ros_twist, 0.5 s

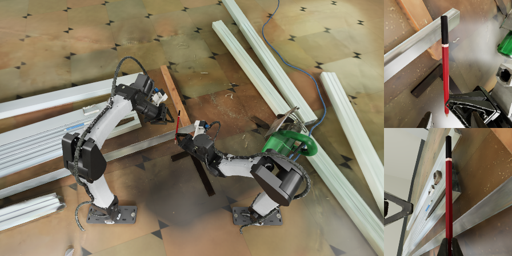R 300 32 147, 68 68 -28, 8 -44 -89, 6. L 337 71 203, 6 -60 -80, -16 -79 59, 39. Camera -156 -33 932, 53 1 -85, 1 -100 0

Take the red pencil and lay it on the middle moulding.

right_twist: {linear: {x: -0.013, y: -0.007, z: -0.052}, angular: {x: -0.16, y: 0.08, z: 0.03}}
right_gripper: {position: 0.000}
left_twist: {linear: {x: -0.008, y: -0.026, z: -0.061}, angular: {x: 0.04, y: 0.07, z: -0.05}}
left_gripper: {position: 0.038}
